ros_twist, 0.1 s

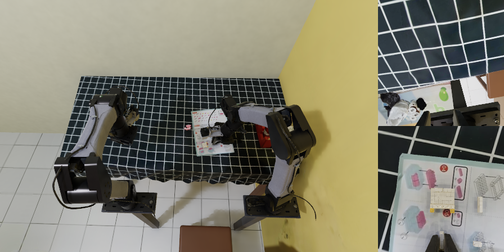R 271 -65 17, -12 44 -89, 97 25 -1, 7. L 201 293 137, -1 0 -100, -25 -97 0, 25. Camera -174 30 879, 52 2 -85, 3 -100 -1

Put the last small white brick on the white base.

right_twist: {linear: {x: 0.001, y: 0.000, z: 0.048}, angular: {x: 0.00, y: 0.00, z: 0.00}}
right_gripper: {position: 0.001}
left_twist: {linear: {x: 0.000, y: 0.000, z: 0.000}, angular: {x: 0.00, y: 0.00, z: 0.00}}
left_gripper: {position: 0.026}
